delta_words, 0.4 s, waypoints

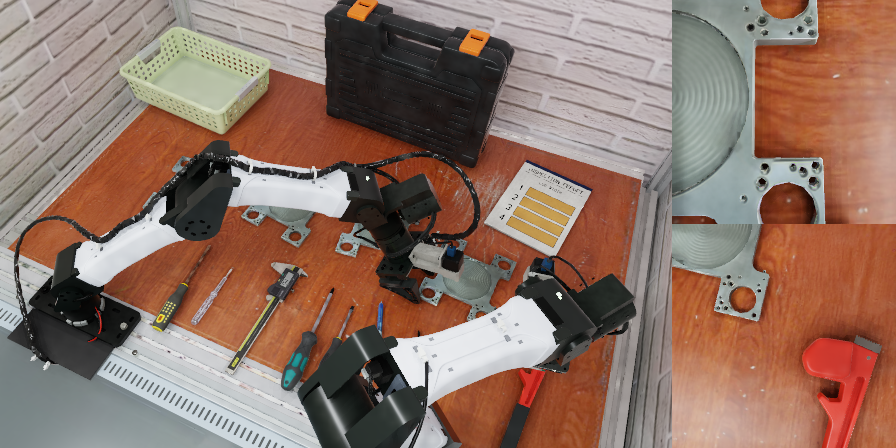R 273 760 351, 10 91 41, 97 0 -25, 55. L 157 867 511, 48 83 -27, -48 0 -88, 64. Camera 882, 0 80 60, 100 0 0

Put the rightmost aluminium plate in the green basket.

R right 0 tipaway 0 open 1 L up 1 close 63
